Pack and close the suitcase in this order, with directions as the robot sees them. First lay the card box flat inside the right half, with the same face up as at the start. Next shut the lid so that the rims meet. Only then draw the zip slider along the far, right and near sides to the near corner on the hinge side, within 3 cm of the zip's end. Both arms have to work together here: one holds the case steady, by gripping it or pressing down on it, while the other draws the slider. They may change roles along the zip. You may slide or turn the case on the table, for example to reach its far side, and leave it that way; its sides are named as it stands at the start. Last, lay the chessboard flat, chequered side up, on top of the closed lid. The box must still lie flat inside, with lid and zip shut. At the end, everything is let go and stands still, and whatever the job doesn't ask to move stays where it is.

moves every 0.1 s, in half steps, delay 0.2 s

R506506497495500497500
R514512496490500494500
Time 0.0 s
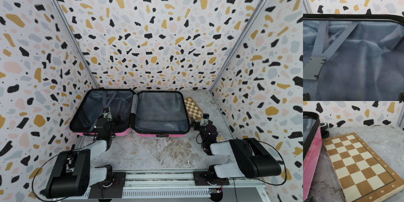C550 R589675357507524597600500493096 L427665359489525596599500511096

R524520491480498491500
R532524489475496488500
R535530483465492484500
R534538481458488485500
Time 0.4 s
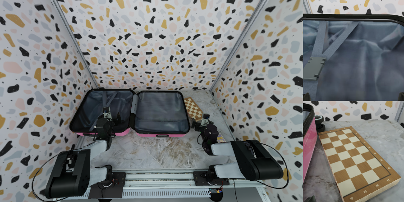C550 R592678356509530595600497491096 L427665359489525596599500511096

R532542477452486486500
R532548470449486489500
R528548463445484491500
R530544457443484495500
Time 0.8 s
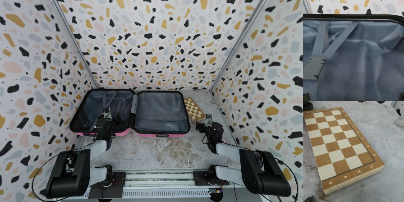C550 R600681353511546588599489493096 L427665359489525596599500511096

R530534453444484497495
R531528446444484500495
R533522440443482502500
R534516434442482503500
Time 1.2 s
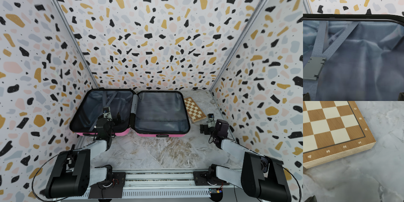C550 R607686348510566574599485499093 L427665359489525596599500511096

R538506427443482506500
R537506420441482510500
R538502411442482512500
R530498413447482515500
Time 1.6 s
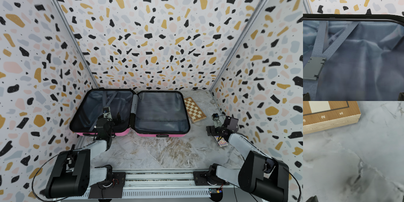C550 R617686340509582556599486506091 L427665359489525596599500511096

R518496425456482516500
R509496433465482517500
R503494444470484515500
R501492450476486514500
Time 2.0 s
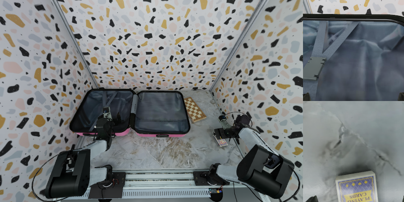C550 R625684330504593537599491511091 L427665359489525596599500511096

R500490461480488514500
R500492468484490512500
R497492473487492511500
R497492477489492510500
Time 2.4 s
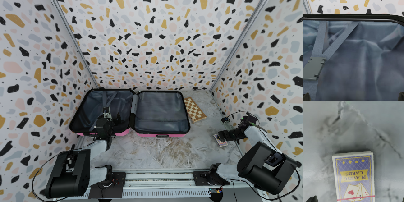C550 R628683324500596527599496516091 L427665359489525596599500511096

R499490478489494510500
R502490480490494508500
R500490479492494509500
R498492483493496508500
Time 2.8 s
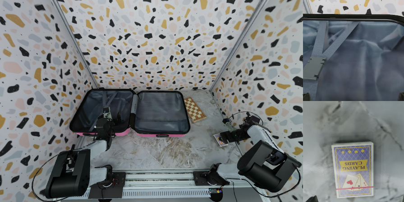C550 R629682321497597522598499518091 L427665359489525596599500511096

R495494488495496509500
R492496493496496507500
R491496495496498507500
R493496496497498505500
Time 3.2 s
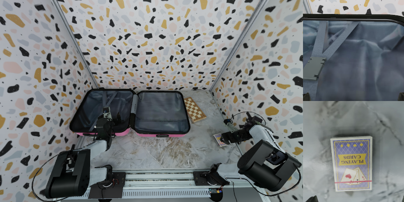C550 R630681320496598520598500519091 L427665359489526596599500511096

R493496496497498505500
R495496497499498506500
R495498497
R497500498
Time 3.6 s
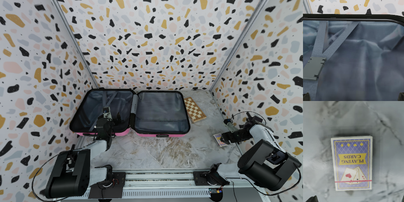C550 R630681320495598520598501519091 L427665359489526596599500511096

R496500500
hold
hold
hold
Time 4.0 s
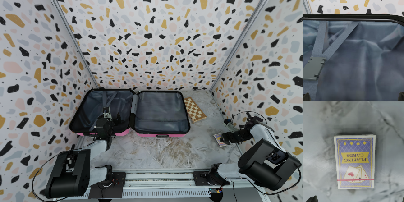C550 R630681319493598519598503520091 L427665359489526596599500511096

hold
R501514505
R498530511
R495550516498498499500
R494566518
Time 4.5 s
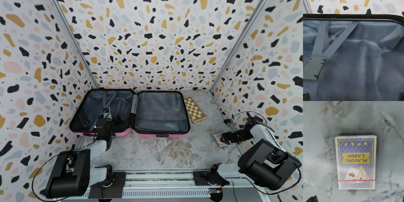C550 R630681319493598519598504520091 L427665359489526596599500511096

R493564517
R498554515
R501542514503502495500
R500540512
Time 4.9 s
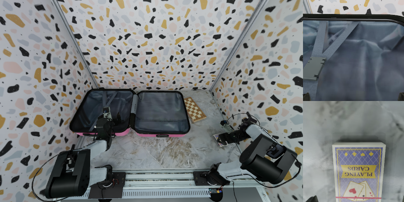C550 R629690321491598518597505522091 L427665359489526596599500511096

R499540509
R498540508
R497530505
R496520502
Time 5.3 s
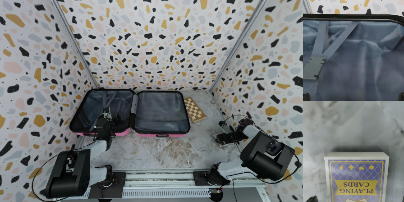C550 R629695323492598519597504522091 L427665359489526596599500511096

R496512500499502497466
R495512497498502499466
R494512494498502499481
R496510495
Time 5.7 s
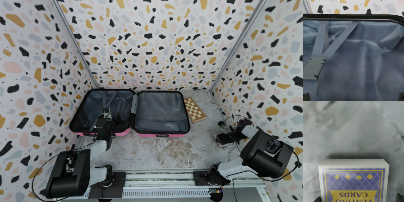C550 R629696324492598520598503522068 L427665359489526596599500511096

R496510495
R496510495
R496510495497502501485
R496510495497502501485
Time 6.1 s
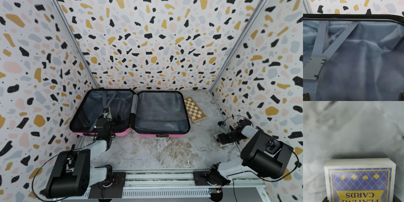C550 R629696324493598520598503522060 L427665359489526596599500511096

R496510495497502501486
R496510495
R496510495
R496510495
R496510495
R496510495
R496510495
R496494495
R496478495
R496450495
R498424496
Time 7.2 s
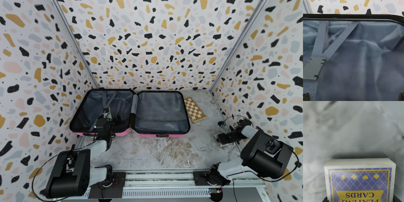C550 R629696324493598520598503521060 L427665359489526596599500511096

R502400501
R503392502
R501422498
R496454491
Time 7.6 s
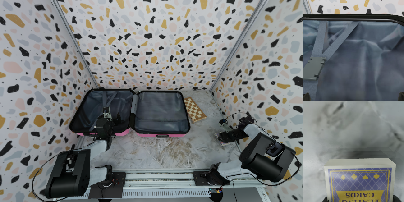C550 R629688324492598520598503521060 L427665359489526596599500511096

R494478487
R498482492
R502480497
R504480500
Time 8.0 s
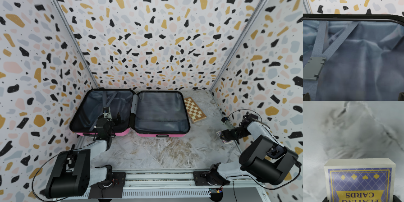C550 R628683324492598519598505521060 L427665359489526596599500511096

R505480503
R507482504
R505490503
hold
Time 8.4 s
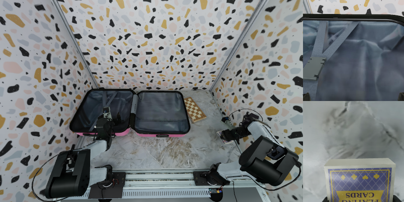C550 R628681324492598519598504521060 L427665359489526596599500511096

hold
hold
hold
hold
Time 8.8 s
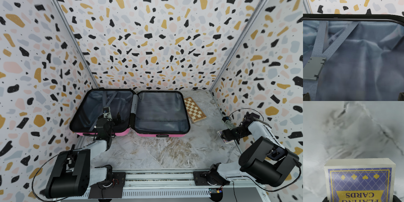C550 R629680324493598519598503521060 L427665359489526596599500511096

hold
R489490507 L493490492500498493500
R476476514 L486482485500496488500
R460458525 L473466470501494478494
R448444530 L466454459503494471494
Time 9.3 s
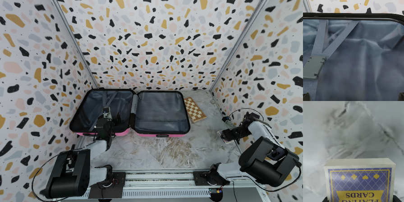C550 R628680324493598519598503521060 L427665359489527596599499512096

R455452522 L474464462502496473500
R452454518496506502490 L480474456498498468494
R448454518495508501490 L481482449496498463494
R443450522496506502490 L474478441497498461500
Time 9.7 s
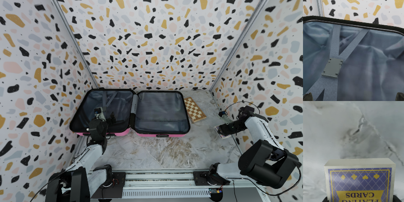C550 R621672330493598521597502524060 L421657353486524596598488517090

R435458527496506502490 L477474433500498461493
R433470528496506502490 L483482430496500459493
R432478530495506501490 L489488431496502459500
R431492534495504501490 L494494434497504457492
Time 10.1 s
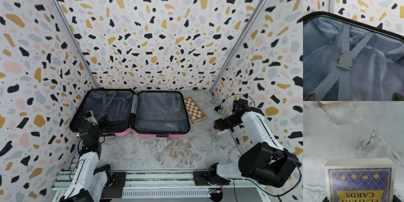C550 R611664335493598521597501525060 L414652343484525596594473522081

R434502538495504501490 L498498436497504457492
R436510539495504501490 L502498441499506458495
R434510542495504501490 L504500449501506459492
R431508547497504501490 L506502457504508458493
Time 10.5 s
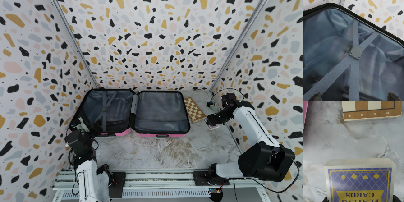C550 R599661341492598520596502528060 L408652332484528595585456528072

R432508549498502499490 L508500463504508461500
R431508547 L506502469504508461494
R431508550500502500490 L503502474506508462494
R434508550500502500490 L502502480508508463500
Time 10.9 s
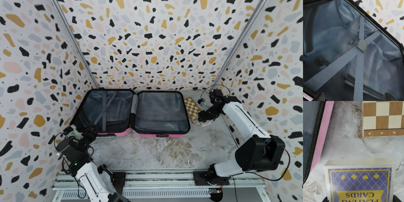C550 R587661347491598518595503531060 L405654324486531594574440530064

R433508551500500500490 L498506483508506463495
R430510552 L498504487510506464495
R432510549498500499490 L495504488508504466500
R431512547 L494506490508504466500
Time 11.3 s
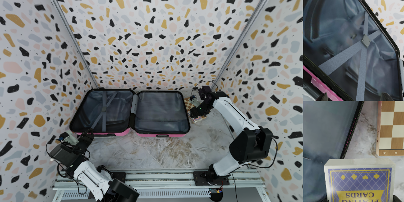C550 R575661355491598519594503534060 L402658319491532594560426531056

R432512546497500498490 L493506492510502467500
R433512544497500498490 L491504492509502468500
R431514543497498498490 L491506492509500468493
R429514542497498498490 L490508494509500468493
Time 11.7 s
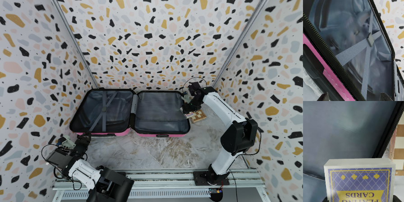C550 R563660363490598519593503537060 L400663317495533594544416532055

R432516541 L491506495511500469500
R430520540498498496490 L491510495510500467500
R430524540496498495490 L490514494510498467500
R444524532495498497490 L490510497510498471500
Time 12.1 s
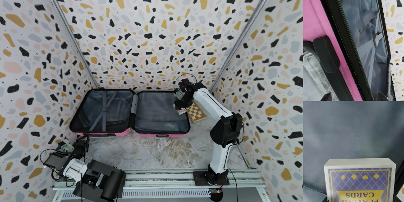C550 R551660370488597519592503540060 L397669315498533595526409532049

R458546524493500496490 L490508497509498473495
R473568514493502496490 L492512498509498473495
R483580509493502496490 L494512499508500475500
R489584510 L494506499508500479500
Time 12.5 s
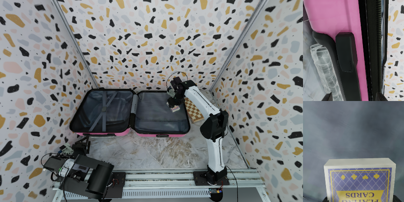C550 R541662375488597519590503543060 L396674314501532595508406532045

R492576509 L495492501509500489500
R493564512 L495484501509500496500
R494552515 L498480503510502499500
R494550515 L498482503508502498500
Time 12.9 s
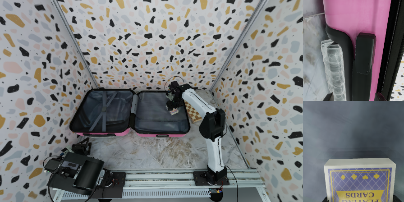C550 R540671375489598515591503542060 L396678313503532595497405532044

R494538510 L499484502508502498500
R494528510 L499484502507502500500
R495522509503502499514 L499486502505502499500
R496520507501502498507 L499490502
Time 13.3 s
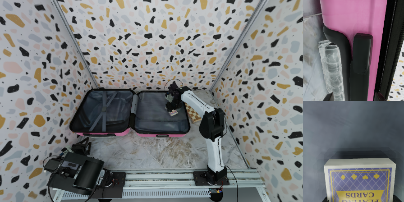C550 R540676375489598516591503542060 L395677313503531595498405531044

R498520503499502497519 L502496501
R499522502499502497511
R501504498499500497508 L503502499
R504488493
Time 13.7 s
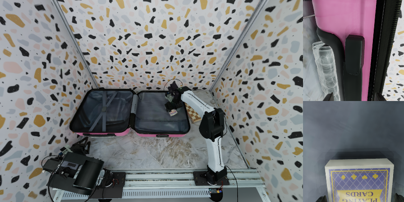C550 R540676376489598518591503542076 L395675314504528596498404528044

R506464490
R507448488
R507438488
R505452487
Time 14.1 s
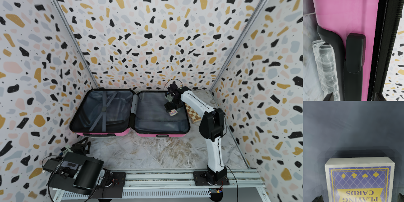C550 R540675376489598517591502542080 L395676314504528596496404529044

R507460483
R507460483
R505456487
R506458490
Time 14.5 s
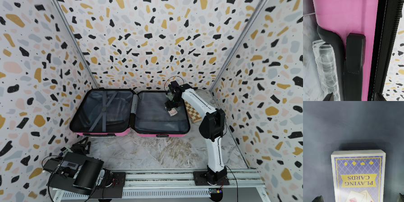C550 R540670375490598517591502542080 L395676314504528596497404529044

R506462490
R506466490
R507466488
R506468490
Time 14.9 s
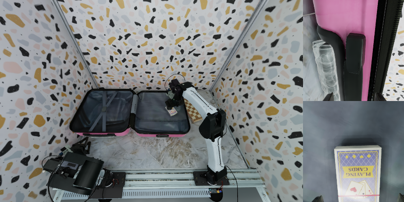C550 R540666375490598517591502542080 L395676314504528596497404529044

R505476491
R504482493
R504486493
R503486495
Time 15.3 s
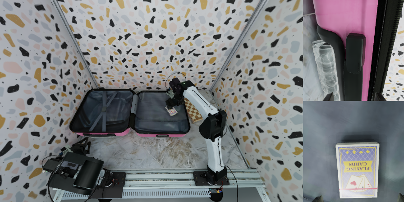C550 R541663374490598517591502542080 L395676314504528596497404529044

R502486497
R502486497
R501488498
R501492498
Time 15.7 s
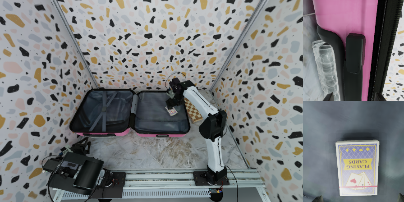C550 R541663374490598516591502542080 L395676314504528596497404529044

R501494498
R500494500
hold
hold
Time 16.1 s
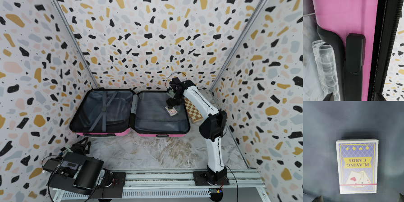C550 R541662373490598516591502542080 L395676314504528596497404529044

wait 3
R511490504506498506496 L498506511
R525484508511494509500 L498512524
R549476512517490515487 L499516534
R568468523525486521489 L503520539
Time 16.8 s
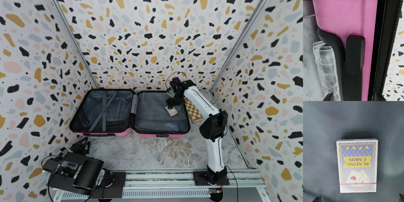C550 R541661373490598517591502542078 L394676314504529596498404529044

R552476526521486519494 L498514527
R549476524524484519486 L496508523
R545480522526480522486 L497506521
R553486512525478521492 L503510523
